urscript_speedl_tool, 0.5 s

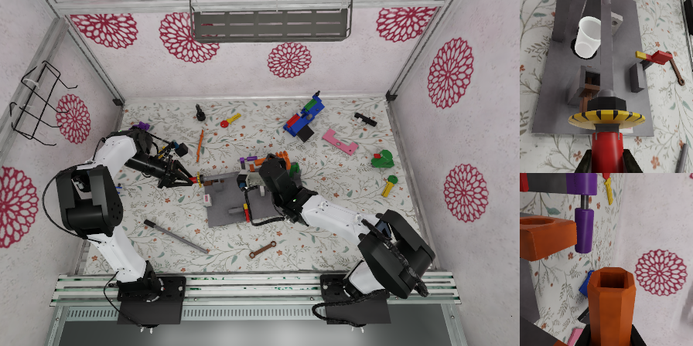R 21 746 408, -18 45 87, -13 -89 43, 20. L -242 792 360, 79 60 -12, 17 -41 -90, 21. Camera 905, -1 90 44, 100 2 0

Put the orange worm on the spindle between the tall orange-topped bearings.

speedl(in_tool([0.000, -0.018, 0.004, 0.02, -0.01, -0.02]), a=5) # right
rq_move(255) # right
speedl(in_tool([0.000, 0.000, 0.000, 0.00, 0.00, 0.00]), a=5) # left
rq_move(255) # left
